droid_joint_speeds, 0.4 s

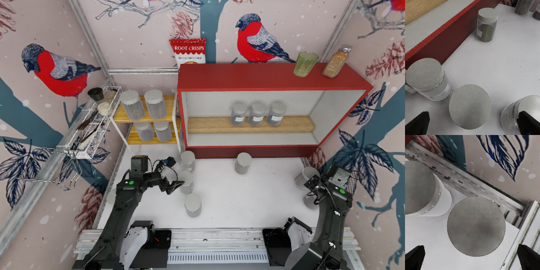R joints -38 47 39 -49 12 16, 152 -470 154, 29 -50 -81, -85 -53 2, 91. L joints -1 51 37 -36 48 40, 226 179 193, 43 -74 -51, -86 -51 1, 92. Camera -123 66 883, 65 0 -76, -1 -100 0

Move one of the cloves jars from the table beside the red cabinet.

[-0.02, 0.00, -0.03, 0.03, 0.01, 0.01, 0.00, 0.00, 0.00, 0.00, 0.00, 0.00, 0.00, 0.00]
